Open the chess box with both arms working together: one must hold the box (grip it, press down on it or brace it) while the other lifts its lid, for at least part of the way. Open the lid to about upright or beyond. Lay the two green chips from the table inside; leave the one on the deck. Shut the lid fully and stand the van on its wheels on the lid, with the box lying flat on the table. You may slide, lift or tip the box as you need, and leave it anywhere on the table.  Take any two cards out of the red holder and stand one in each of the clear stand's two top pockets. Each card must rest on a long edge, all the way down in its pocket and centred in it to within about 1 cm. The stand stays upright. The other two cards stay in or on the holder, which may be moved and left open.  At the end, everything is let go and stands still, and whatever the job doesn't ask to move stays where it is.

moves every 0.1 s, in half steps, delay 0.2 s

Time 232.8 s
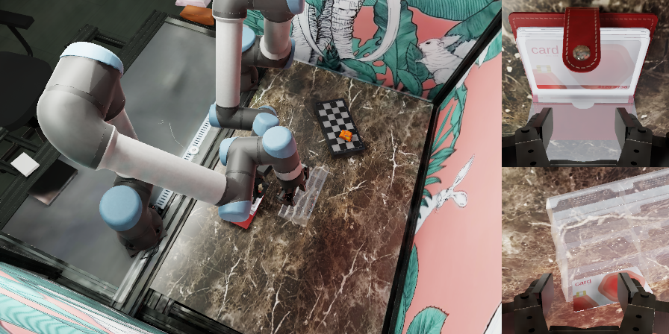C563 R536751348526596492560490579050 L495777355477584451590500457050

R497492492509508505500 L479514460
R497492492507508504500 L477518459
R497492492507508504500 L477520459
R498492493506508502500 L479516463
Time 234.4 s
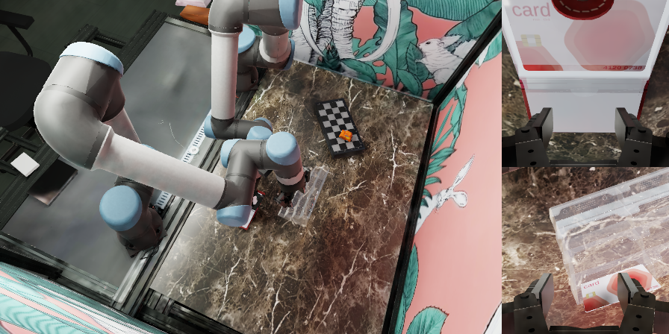C563 R535749347522597497566487574050 L491782347477584451590500457050

L518488540
L518490540
L518490540
L517490536
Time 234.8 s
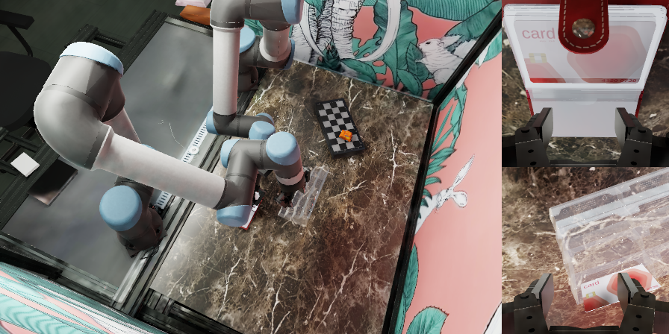C563 R535749347522597497566487574050 L493781351477584452590500457050

L515490532
L515490529
L513490525
L511492523
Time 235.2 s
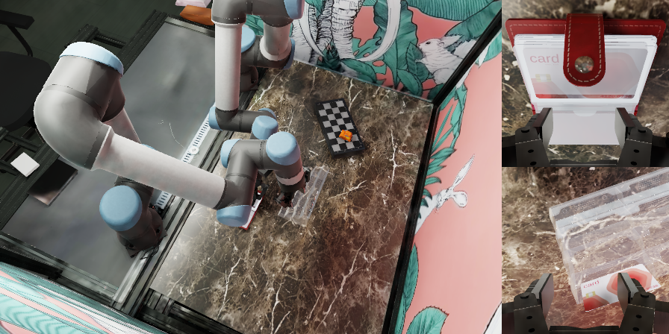C563 R535749347522597497566487574050 L495780356477584452590500457050

L511492521
L510492519
L508492518
L508492515
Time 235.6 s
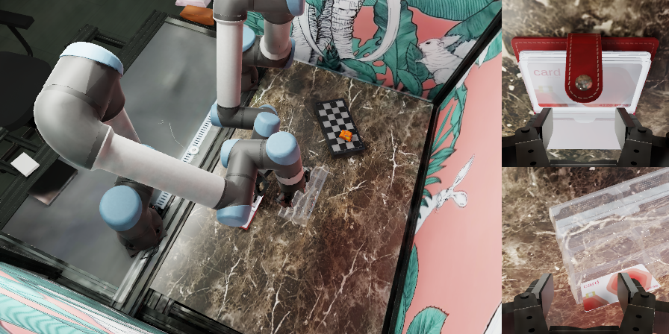C563 R535749347522597497566487574050 L496780359477584452590500457050

L507492514
L505492512
L506492511
L505492510
